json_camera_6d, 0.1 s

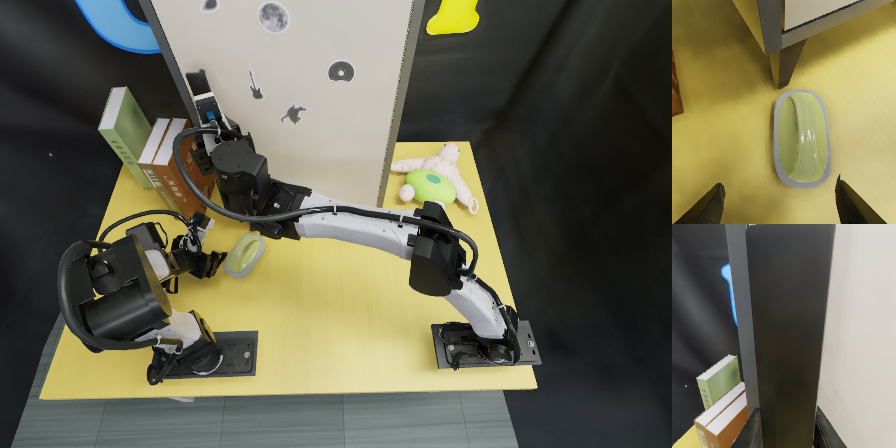R -221 -186 655, -39 -83 40, 92 -33 20, 30. L -316 65 927, 32 -18 93, 89 39 -24, 69. Camera 963, 0 -51 -86
{"right": {"position": [-0.221, -0.186, 0.655], "rotation": [0.027, -0.448, -0.893, 0.922, -0.334, 0.196], "gripper": 0.030}, "left": {"position": [-0.316, 0.065, 0.927], "rotation": [0.318, -0.903, -0.289, 0.891, 0.389, -0.235], "gripper": 0.069}}

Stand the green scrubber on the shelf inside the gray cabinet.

{"right": {"position": [-0.216, -0.175, 0.650], "rotation": [0.016, -0.451, -0.893, 0.914, -0.355, 0.196], "gripper": 0.000}, "left": {"position": [-0.316, 0.065, 0.927], "rotation": [0.317, -0.903, -0.290, 0.890, 0.389, -0.237], "gripper": 0.068}}
